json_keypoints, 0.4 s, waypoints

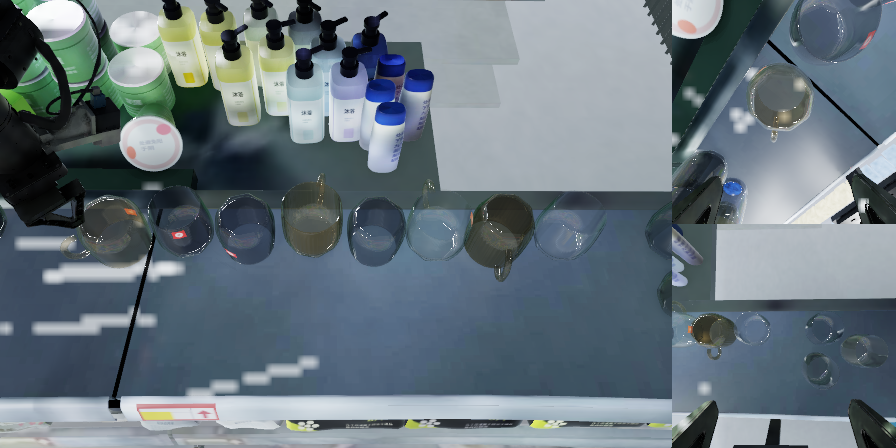R 278 -445 314, 48 1 -87, 0 -100 -1, 92. L 337 326 177, 4 -4 -100, -78 -63 0, 92. Camera -6 -1 709, 49 -2 -87, -1 -100 2
{"right": {"points": [220.2, -446.8, 418.8, 278.4, -389.3, 314.7, 278.2, -501.5, 313.0]}, "left": {"points": [332.9, 331.3, 296.6, 293.5, 290.8, 176.7, 381.0, 361.0, 176.8]}}

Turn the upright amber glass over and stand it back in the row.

{"left": {"points": [358.3, 303.0, 261.0, 306.2, 278.9, 141.7, 407.3, 327.5, 140.4]}}
